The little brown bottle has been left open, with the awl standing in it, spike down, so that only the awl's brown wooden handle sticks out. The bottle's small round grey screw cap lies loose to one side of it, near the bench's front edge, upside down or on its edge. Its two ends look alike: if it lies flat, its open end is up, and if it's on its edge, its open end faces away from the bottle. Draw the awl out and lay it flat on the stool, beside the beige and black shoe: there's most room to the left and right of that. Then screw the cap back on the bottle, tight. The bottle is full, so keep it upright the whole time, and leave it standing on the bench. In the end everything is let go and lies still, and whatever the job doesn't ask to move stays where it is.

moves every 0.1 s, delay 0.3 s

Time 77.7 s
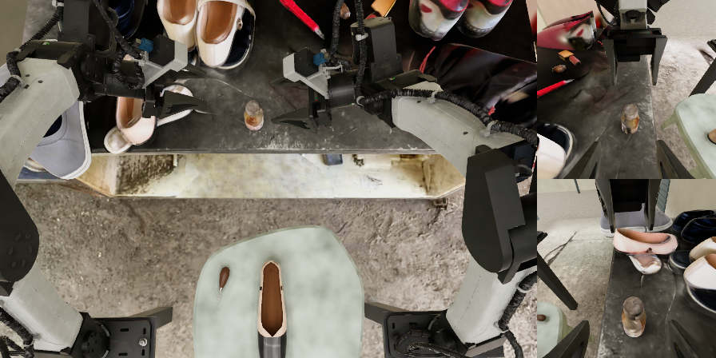C576 R503660325405531498499504600070 L475650325593538504504500400049

R501485502504500500500
R501485502504500500500
R501485502504500500500
R501484502504500501500
R501484502504500501500
R501485502503500501500
R501488503
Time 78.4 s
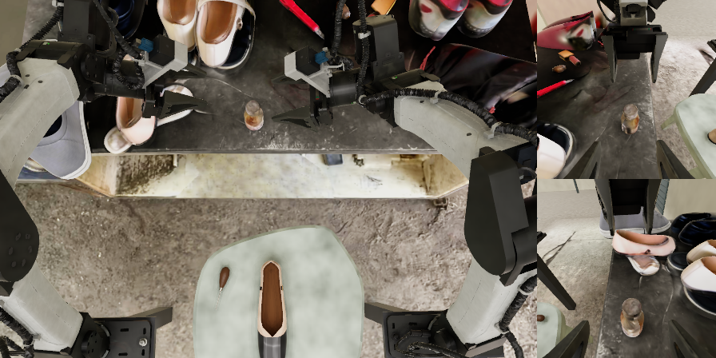C576 R503659326405531499499502600070 L475650325593538504504500400049

R501489503
R501490502
R501491502
R501491501
R501491501
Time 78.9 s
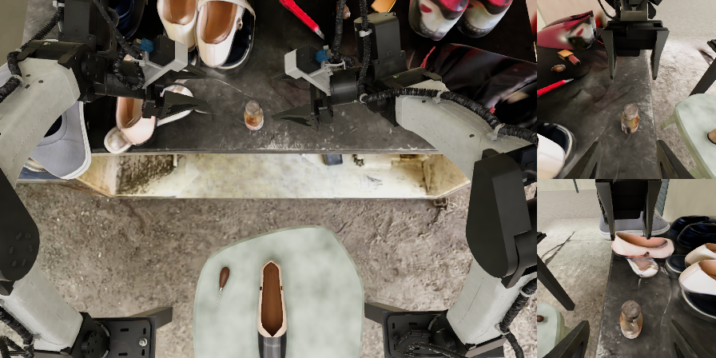C576 R503657326405531499499501600070 L475651325593538504504500400049

R501491501
R501491502
R501491502
R501491502
R501492501
R501492501
R501493501
R501494501
R500495500
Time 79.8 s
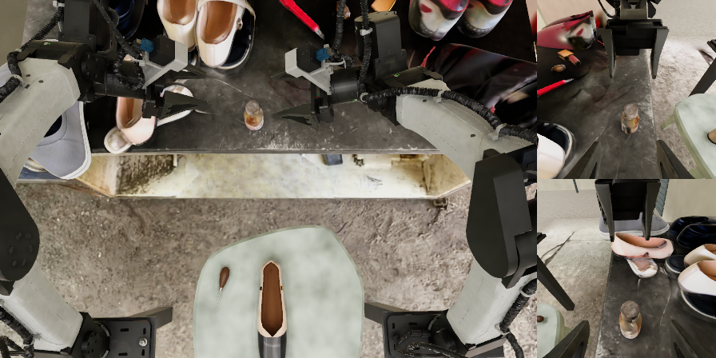C576 R503656326405531499500501600070 L475651325593538504504500400049

R500495500
R500495500
R500495500
R500495500
R500496500
R500497500
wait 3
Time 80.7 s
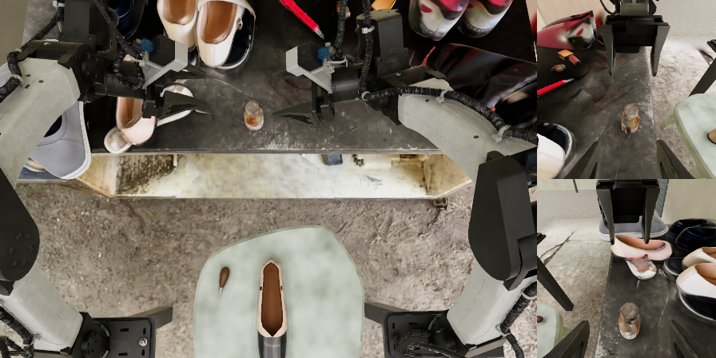C576 R504655326405531500500500600070 L475651325593538504504500400049

hold
hold
hold
hold
hold
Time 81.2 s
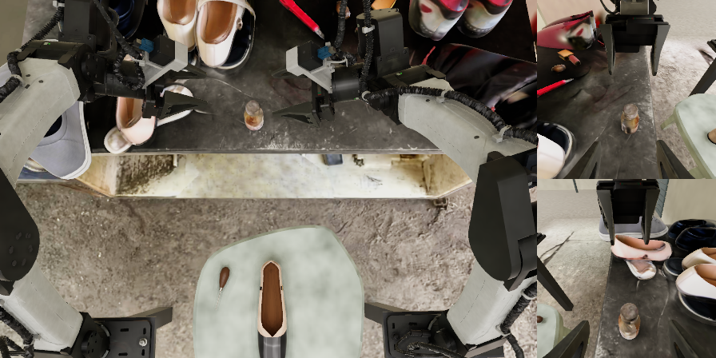C576 R504655326405531500500500600070 L475651325593538504504500400049

done
